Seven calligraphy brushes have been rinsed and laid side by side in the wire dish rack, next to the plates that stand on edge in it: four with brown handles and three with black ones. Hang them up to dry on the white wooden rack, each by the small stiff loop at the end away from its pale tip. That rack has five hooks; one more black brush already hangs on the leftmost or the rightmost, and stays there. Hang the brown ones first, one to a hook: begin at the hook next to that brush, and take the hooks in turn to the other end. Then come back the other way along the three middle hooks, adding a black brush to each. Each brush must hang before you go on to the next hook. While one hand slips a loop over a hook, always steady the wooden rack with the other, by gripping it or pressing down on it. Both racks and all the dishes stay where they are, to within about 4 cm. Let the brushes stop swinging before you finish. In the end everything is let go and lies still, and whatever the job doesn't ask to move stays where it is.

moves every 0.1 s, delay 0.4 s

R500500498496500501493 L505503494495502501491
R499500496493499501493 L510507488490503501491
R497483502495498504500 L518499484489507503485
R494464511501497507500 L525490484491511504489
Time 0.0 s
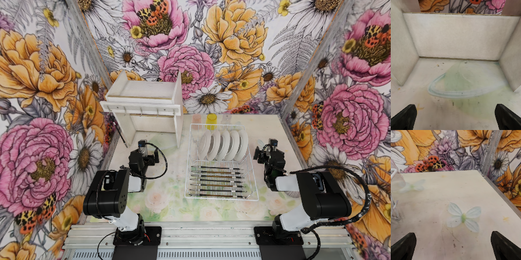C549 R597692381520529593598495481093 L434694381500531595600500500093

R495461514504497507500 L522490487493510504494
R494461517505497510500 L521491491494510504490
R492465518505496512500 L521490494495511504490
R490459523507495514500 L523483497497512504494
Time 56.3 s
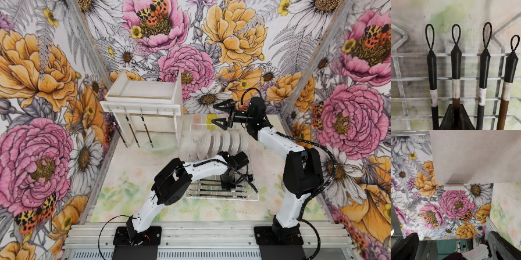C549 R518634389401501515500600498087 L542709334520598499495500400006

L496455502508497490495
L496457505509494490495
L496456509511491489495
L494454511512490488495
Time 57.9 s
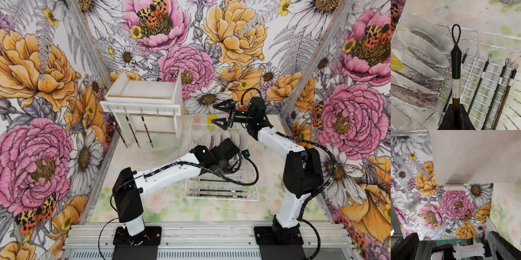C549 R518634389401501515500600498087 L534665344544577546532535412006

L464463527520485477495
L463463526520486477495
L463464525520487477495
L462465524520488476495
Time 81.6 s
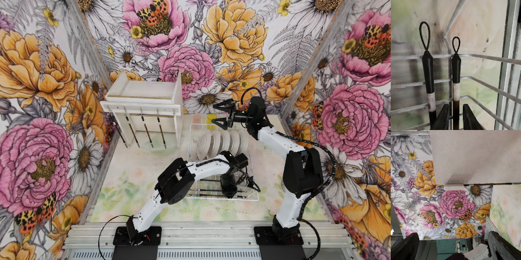C549 R518634389401501514501600498087 L541709321519593469496469405017

L500499499500500500483
L500499500500500500483
L500498495497501500494
L500498495497501499495
L500498495497501499495
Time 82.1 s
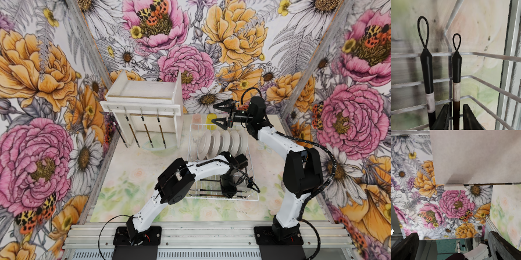C549 R518634389401501514501600498087 L541710321518594470496470405012

L502490497498501498495
L504483499499502497495
L507468502501502493495
L510454506504501489495
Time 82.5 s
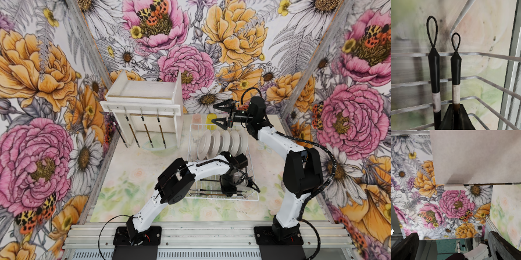C549 R518634389401501514501600498087 L541710322518594471497471404006

L510453508505501488495
L508444513509499485495
L507436516512498483495
L505431517514496482495
L504447516512497486495
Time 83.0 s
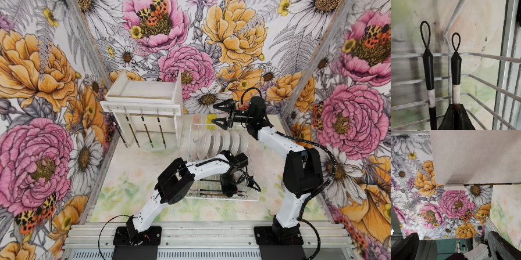C549 R518634389401501514501600498087 L541707321519593468496469405006

L500453520512493488495
L497457525513489489495
L495455527515487489495
L493447533518483486495
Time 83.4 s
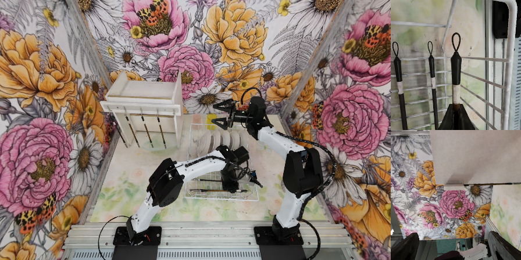C549 R518634389401501514501600498087 L542692321530592474492475403006

L493443538521481485495
L495454536518482487495
L494455540519480487495
L491456542520479486495
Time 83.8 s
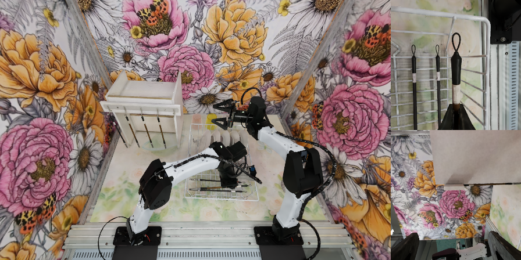C549 R518634389401501514501600498087 L541683323537591481496481402006

L485454545522477484495
L483448548524476482495
L481447549525476480495
L480449549525477479495
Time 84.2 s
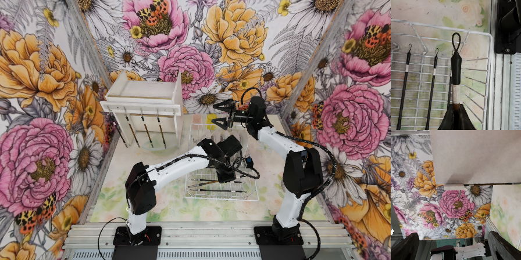C549 R518634389401501514501600498087 L538673328547588496507492401006

L477453548525477479495
L475454548525478478495
L474453547525478477495
L472452546525479477495
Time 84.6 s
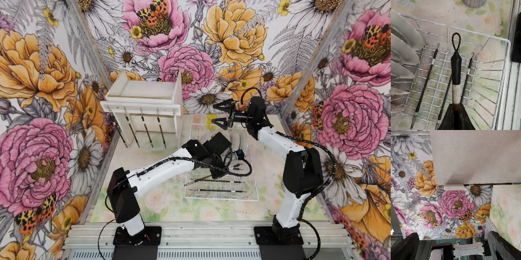C549 R518634389401501514501600498086 L531666335554583516523504403006

L470451545526479476495
L469451544526480475495
L467452543527480475495
L467450542527480474495
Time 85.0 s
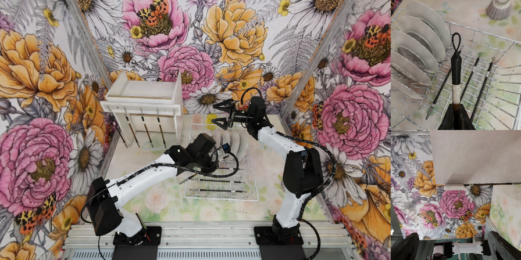C549 R518634389401501514501600498086 L521663343558573536539513409006

L466448541528481473495
L465446539529481473495
R490501502499501500500 L463445537530481472495
R479501505 L463444535530482471495
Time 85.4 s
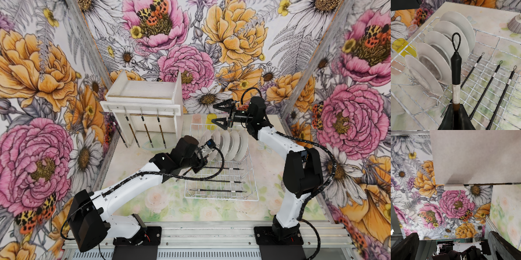C549 R518634389401501514501600498086 L511662350561559553554518418006

R467502508499502500500 L461443533531482471495
R457505509498503499500 L460441531532483471495
R456508511496503499500 L460441527532484471495
R457508513496504499500 L459440524533484471495
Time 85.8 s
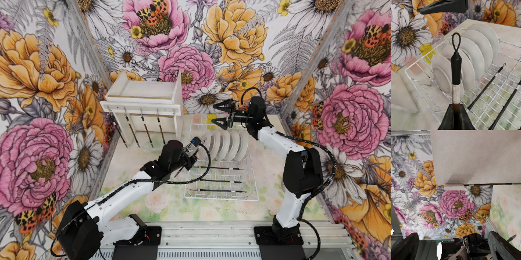C549 R518634389401501515501600499086 L500661358559541569568520430006

R461507514497504499500 L462445521531485473495
R464507513498504499500 L464452519529486475495
R468506511498503499500 L467456517526487478495
R472506511498503499500 L468457515525487479495
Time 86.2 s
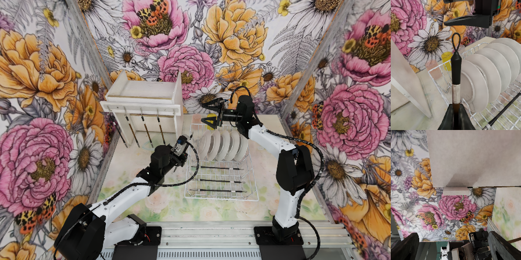C549 R504633390401501513500600499086 L489661366553520582581517443006

R477506510498503499500 L471458514523487481495
R480506509499503499500 L472460512522487483495
R482506508499503499500 L475463511519488485495
R484505507 L476464510518489487495
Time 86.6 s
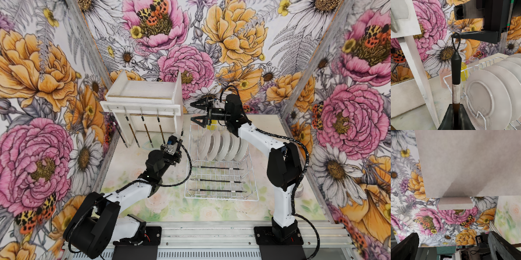C549 R492633392401501513501600499086 L482662373546504588588511453006

R486505506 L478466509516490488495
R487505506 L480467509515490489495
R489506506 L481466508515491490495
R489506506 L482465509514491491495
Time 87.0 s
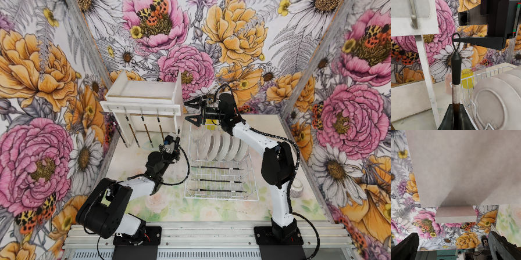C549 R486634394401501514501600498086 L479663377541495591591506459006

R489506506 L483463509514492491495
R489506505 L484461511515492491495
R489505505 L485459512515492491495
R490505505500501500500 L486459513515492492495
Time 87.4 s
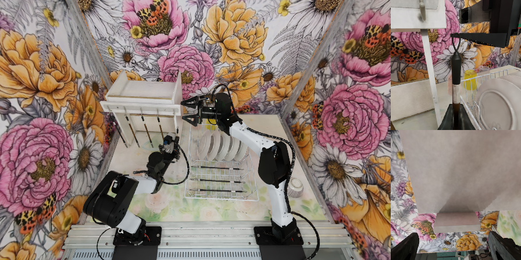C549 R483633394401501514501600498086 L478665380539493592592504462006

R492504504 L485458509515493492495
R495505504 L485458507514493492495
R497505504 L484459505514493492495
R497504503 L485459504514493492495
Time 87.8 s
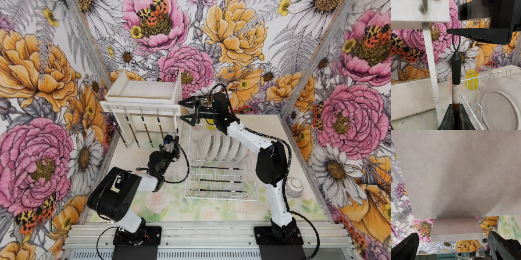C549 R480634395401501514501600498086 L477666382538493592593504462006

R497504503 L485459504514493492495
R497504504 L485459504514493492495
R498504503 L487462503513494493495
R499503502 L491469500511496494495
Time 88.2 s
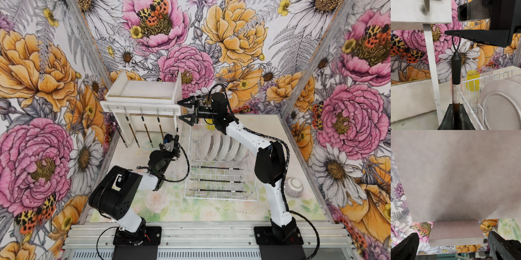C549 R479634395401501514501600498086 L477666383537493593593504463006

L495477498508498496495
L498484497506499498495
L499489497504500499495
L500493498
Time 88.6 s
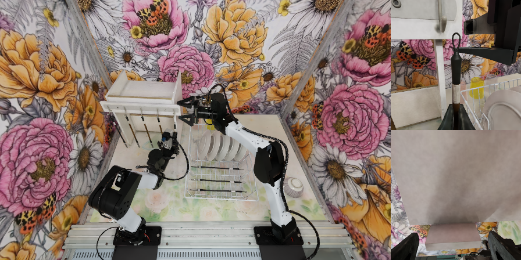C549 R478635396401502515501600498086 L475661385532486594595502468006

L501497499
hold
L501502500
L501502500
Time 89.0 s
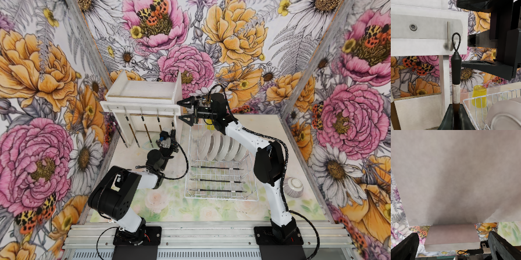C549 R478635396401502515501600498086 L473656384530479593595501470006

L501503500
L501503500
L501503500
L501503500
L501503500
L501503500
L501503501
L500503501
L500503501
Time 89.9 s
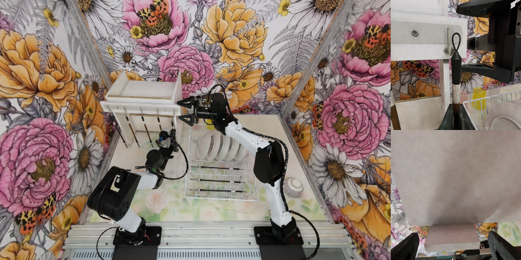C549 R478635396401502515501600498086 L473655384530478593595501469006

R500500500500500500465 L501503503
R500500499500500500465 L501503505
R500500499500500500482 L501504508
R500501500500500500493 L501505510
R500501499500500500493 L501508511498499501495
R500501499500500500492 L502509510
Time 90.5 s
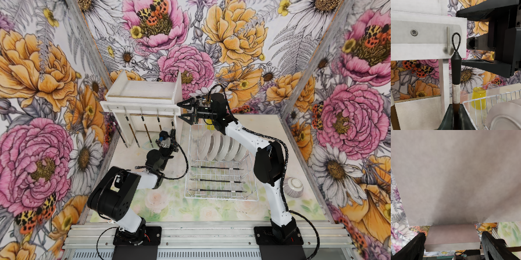C549 R478635396401501515501600498065 L473655384530478593595501469006

L502508507
L501509506
L500508504
L500507503
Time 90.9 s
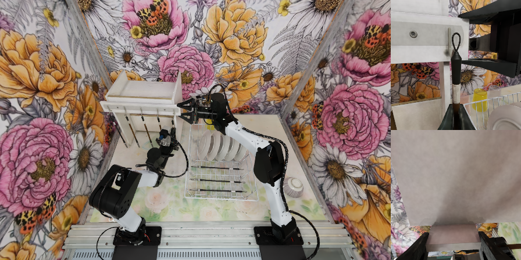C549 R478634396401501515501600498060 L474654386530478593595501469006

L500507503
L500507503
L500506503
L500503502
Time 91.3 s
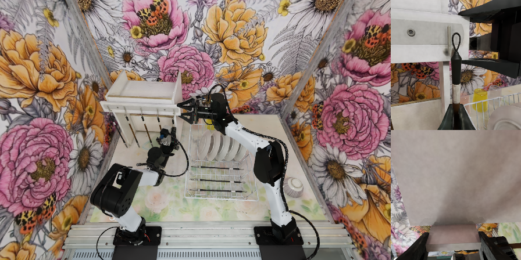C549 R478634396401501515501600499060 L474655387530478593595501469006

hold
hold
hold
hold
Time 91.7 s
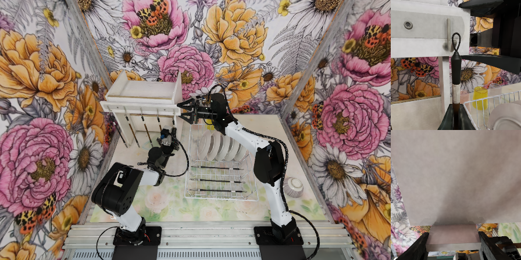C549 R478634396401501515500600499060 L474657388530480593595501469006

L499500503
L500500505
L500503506499499500495
L500505506
L499507505
L499507505498499500495
L499505505
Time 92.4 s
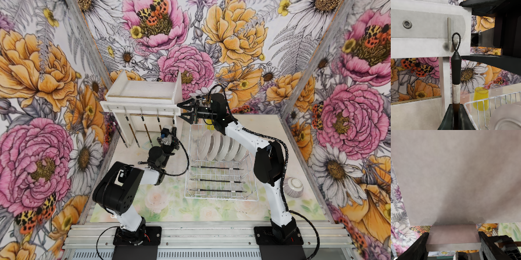C549 R478634396401500515500600499060 L474656389530480593595501470006

L499505505
L499504506
L499503506
L500500506
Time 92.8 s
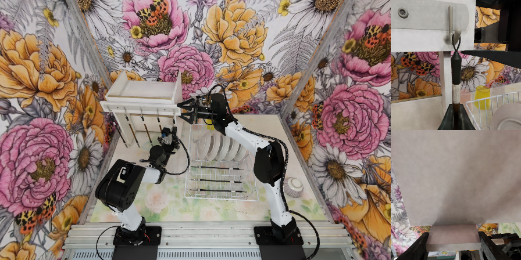C549 R478634396401500515500600499060 L474658391529481594596501471006

L501498506
L501498504
hold
L501502501
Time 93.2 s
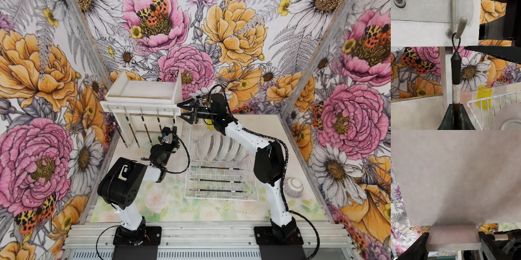C549 R478634396401500515500600499060 L474660393528482594596501471006

L501503500
L500503500
L500503500
L501502500
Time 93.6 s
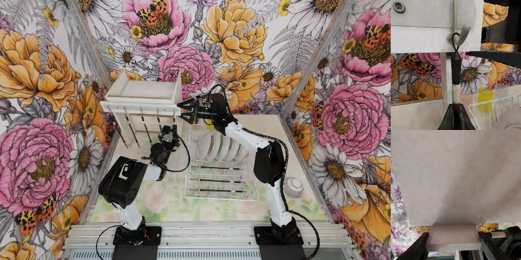C549 R478634396401500516500600499060 L474658394528480594596501472006

L501502500
hold
hold
hold
hold
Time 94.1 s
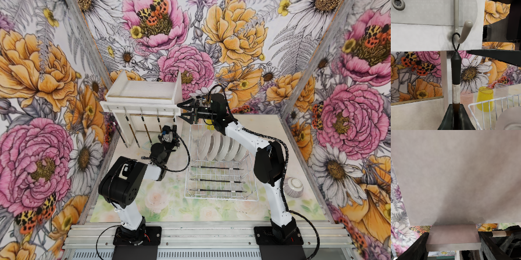C549 R478635396401500516500600499060 L474659394528481594596501472006

hold
L500500499500499500514
L500500498500499500512
L499503489499500501509
L499507480497501503500
R500501501499500499528 L505514470493504507500
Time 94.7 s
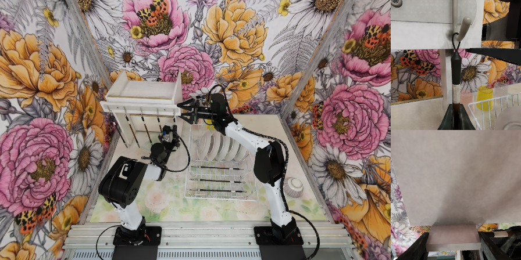C549 R478635396401500516500600499060 L474659394529482594596502471007

R500501501499500499528 L512516463491508510500
R500497501500500501518 L520516462490512513500
R500488502503500504500 L527522462487515515500
R511486500504499505500 L530527463485516517500
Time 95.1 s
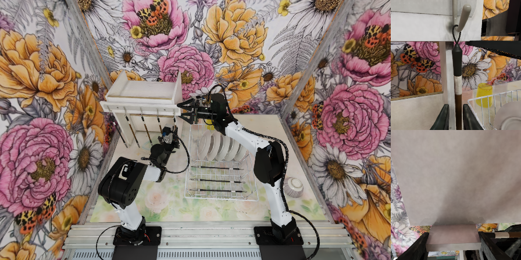C549 R478635396401501516501600499064 L473662392529485595596502471017

R521484498506498505500 L530530463485516518500
R534485495506498505500 L530532463485516519500
R545485493505498504500 L529533463484516519500
R552485494504499504500 L528531463485516519500
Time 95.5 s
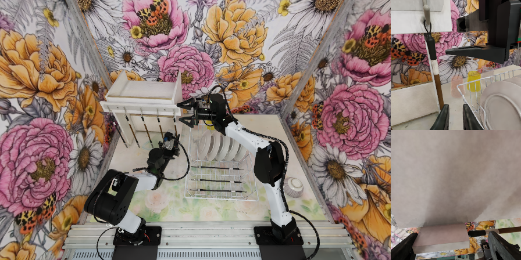C549 R478638396401505515505600495086 L478664382539496592592508461017

R552484494505500504500 L527527464486517518500
R546482491506499504500 L528521467487517517500
R542479489507498505500 L529515468489517517500
R536479490507498505500 L529512468490517516500
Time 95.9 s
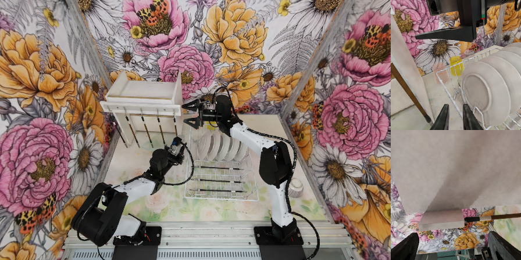C549 R486639394401505514504600494087 L487669372553514584583515446017

R533482491507499504500 L527512467490517516500
R528485493506499504500 L526513468489516516500
R525486493506499503500 L526512468489516516500
R522487494506499503500 L526513468489517516500
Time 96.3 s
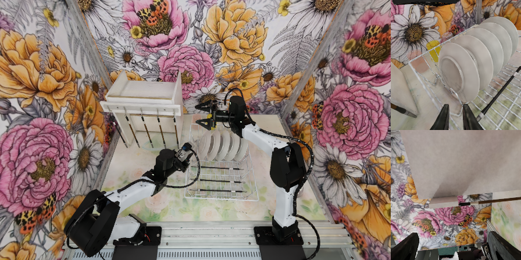C549 R501638393401505515504600493087 L496675363562533571570518431017

R520487494505500503500 L525518468489517517500
R518487495505500503500 L524522467488517518500
R516487495506500503500 L524522466488517518500
R515487496506500503500 L523519467488516517500
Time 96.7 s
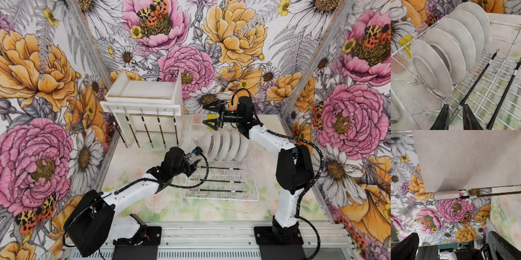C549 R508638392401504515503600494087 L505677355567548557555519419017

R515488496505500503500 L522518467488516517500
R514488496505500502500 L521518467488516517500
R514488496505500502500 L520519467487517518500
R514488496505500502500 L520520467487516518500
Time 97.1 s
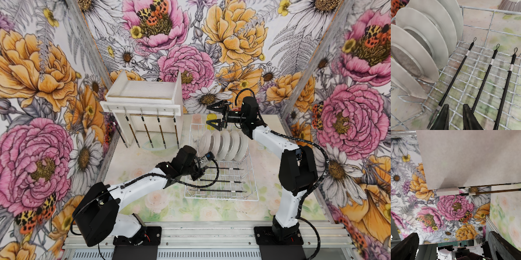C549 R512637391401504515503600494087 L514681347566564540539517409017

R514490496504500502500 L519521468488516518500
R512492497504500502500 L517521469489515518500
R509492498504500502500 L515520471490514517500
R506491498504500502500 L513518475491512515500
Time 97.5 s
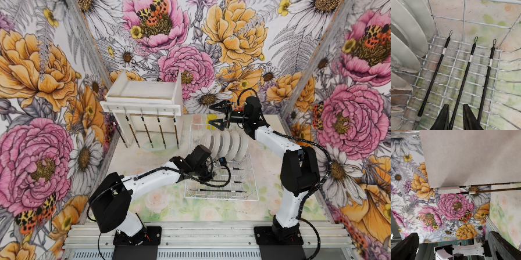C549 R515637390401503514502600494087 L523685340560576523523511403017

R506490498505500502500 L510517477492510514500
R506491498505501502500 L507516480493509513500
R506491498505501502500 L506515482494508512500
R505491498504501502500 L503514484495506511500
